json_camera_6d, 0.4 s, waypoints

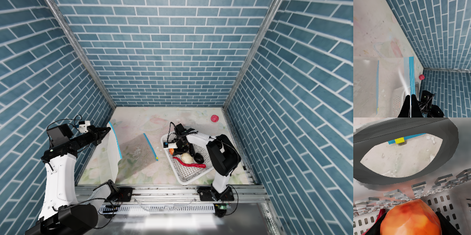R -27 244 788, -50 63 59, -20 -75 63, 60. L -392 66 613, 44 -36 82, 37 -76 -53, 3. Camera 801, 1 -64 -77
{"right": {"position": [-0.027, 0.244, 0.788], "rotation": [-0.840, -0.199, -0.505, -0.201, -0.750, 0.630], "gripper": 0.060}, "left": {"position": [-0.392, 0.066, 0.613], "rotation": [-0.818, -0.541, 0.198, 0.373, -0.759, -0.534], "gripper": 0.003}}

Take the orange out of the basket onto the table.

{"right": {"position": [-0.017, 0.182, 0.766], "rotation": [-0.857, -0.238, -0.458, -0.127, -0.763, 0.633], "gripper": 0.019}, "left": {"position": [-0.392, 0.066, 0.613], "rotation": [-0.818, -0.541, 0.197, 0.374, -0.759, -0.534], "gripper": 0.000}}
